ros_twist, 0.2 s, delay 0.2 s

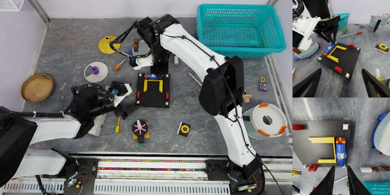R 377 -33 68, 0 -2 -100, 100 -5 0, 28. L 265 73 76, 46 -82 -34, -89 -45 -12, 95. Camera 5 -2 693, 38 3 -92, 1 -100 -3

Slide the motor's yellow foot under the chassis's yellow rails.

right_twist: {linear: {x: 0.000, y: 0.000, z: 0.000}, angular: {x: 0.00, y: 0.00, z: 0.00}}
right_gripper: {position: 0.027}
left_twist: {linear: {x: 0.000, y: 0.000, z: 0.000}, angular: {x: 0.00, y: 0.00, z: 0.00}}
left_gripper: {position: 0.095}
